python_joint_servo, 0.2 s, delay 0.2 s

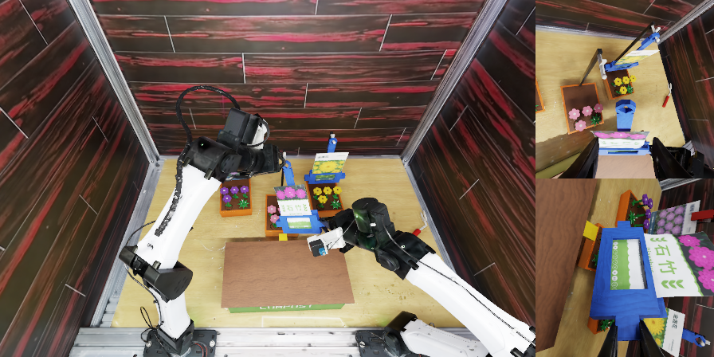R joints 33 61 53 -30 -5 -84, 266 -106 238, 61 51 -61, 56 26 78, 20. L joints -33 104 132 -70 11 -31, 367 38 383, 51 -54 -67, -24 -84 49, 50. Camera -116 53 914, 63 0 -78, 0 -100 0
right.servo_j([0.583, 1.061, 0.931, -0.524, -0.094, -1.469])
right.gripper.move(0.020)
left.servo_j([-0.577, 1.822, 2.296, -1.220, 0.191, -0.543])
left.gripper.move(0.050)

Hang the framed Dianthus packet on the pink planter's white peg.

right.gripper.move(0.008)
left.servo_j([-0.584, 1.849, 2.283, -1.191, 0.164, -0.541])
